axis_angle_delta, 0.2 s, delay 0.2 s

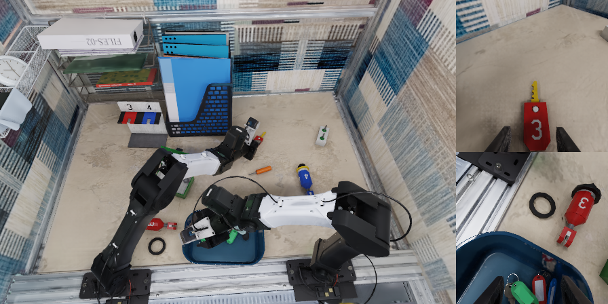R 108 62 81, -5 69 -72, 90 35 27, 58. L 473 -152 46, 67 -58 -46, -65 -76 0, 44. Camera -148 -19 889, 56 -3 -83, -6 -100 0

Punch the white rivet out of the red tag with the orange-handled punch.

right position: 0.0 0.0 0.0; rotation: -0.35 -0.68 -0.64 0.1; gripper: 5.8
left position: 0.9 -1.4 -3.1; rotation: 0.08 0.26 0.96 2.5; gripper: 4.5
